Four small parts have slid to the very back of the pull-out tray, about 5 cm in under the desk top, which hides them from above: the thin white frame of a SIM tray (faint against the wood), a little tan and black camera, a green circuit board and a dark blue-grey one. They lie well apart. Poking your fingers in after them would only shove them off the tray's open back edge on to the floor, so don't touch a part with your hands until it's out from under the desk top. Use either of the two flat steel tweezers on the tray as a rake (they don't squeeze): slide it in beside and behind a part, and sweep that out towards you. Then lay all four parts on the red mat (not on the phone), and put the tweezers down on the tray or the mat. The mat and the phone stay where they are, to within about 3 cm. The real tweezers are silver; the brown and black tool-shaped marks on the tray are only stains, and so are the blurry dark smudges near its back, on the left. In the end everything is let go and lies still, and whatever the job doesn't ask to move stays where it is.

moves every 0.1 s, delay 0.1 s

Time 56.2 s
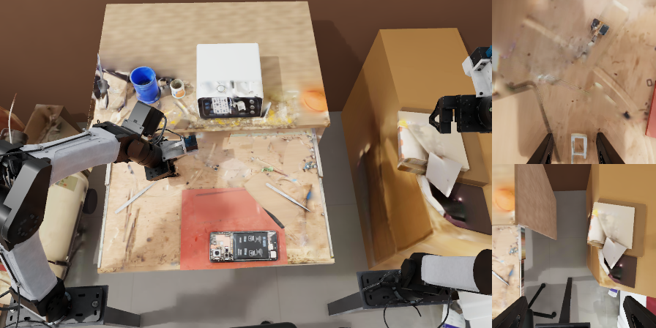C563 R608652351498590544600500504095 L459723354540590516525506403043

L497506493
L497506493498500501489
L496506493497500501489
L496506494498500502494
L495505497499499503500
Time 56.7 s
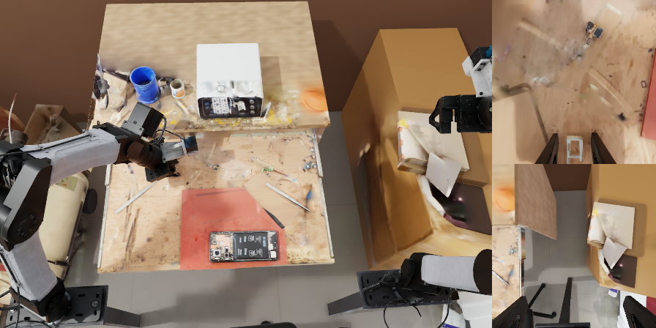C563 R608652351498590544600500504095 L459723353542590515525504403033

L495505497499499503500
L495505497499499503500
L495505497499499503467
L495505497499499503467
L494504499499499504486
L494504498499499503486
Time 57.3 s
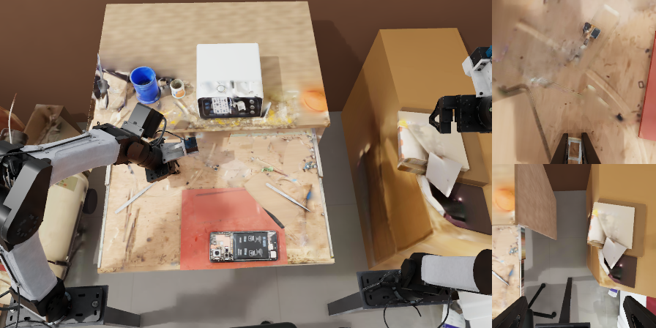C563 R608652351498590544600500504095 L460723353542590514524504403014

L494504498499499503486
L494497498499499503490
L494489498499499503490
L494479498499499503490
L495468500500499503490
L497468502
L501470506
L504474508504500498490
